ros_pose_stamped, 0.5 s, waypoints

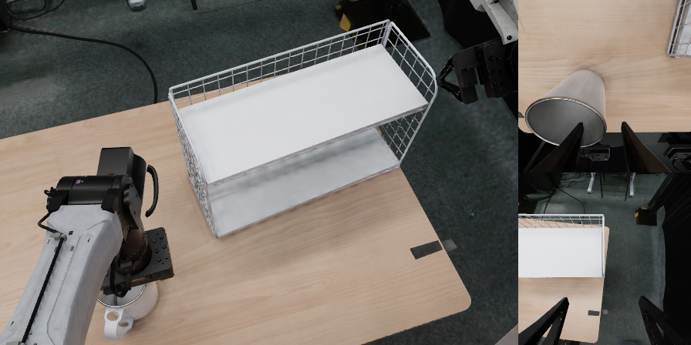R 396 -371 313, 62 8 -78, 12 -99 -1, 94. L 311 147 104, -3 1 -100, -1 -100 -1, 52. Camera 54 43 785, 49 -15 -86, -29 -96 0
right_pose: {position: {x: 0.3963, y: -0.3714, z: 0.3127}, orientation: {x: -0.942, y: -0.053, z: -0.330, w: 0.023}}
right_gripper: {position: 0.0935}
left_pose: {position: {x: 0.3114, y: 0.1474, z: 0.1036}, orientation: {x: -1.000, y: 0.006, z: 0.017, w: 0.003}}
left_gripper: {position: 0.0519}

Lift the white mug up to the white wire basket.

right_pose: {position: {x: 0.3966, y: -0.3715, z: 0.3121}, orientation: {x: -0.942, y: -0.053, z: -0.330, w: 0.023}}
right_gripper: {position: 0.0944}
left_pose: {position: {x: 0.3166, y: 0.1449, z: 0.0821}, orientation: {x: -1.000, y: 0.006, z: 0.007, w: 0.000}}
left_gripper: {position: 0.0521}
